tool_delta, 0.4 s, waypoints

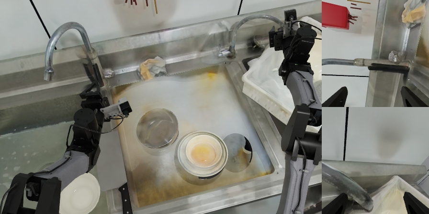R 443 695 782, 15 10 98, 94 -32 -11, 86. L -219 750 538, 4 9 100, 16 98 -9, 83. Camera 988, -2 84 54, 100 2 0

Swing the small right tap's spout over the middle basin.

R485487506501499497495 L500500500500500500501
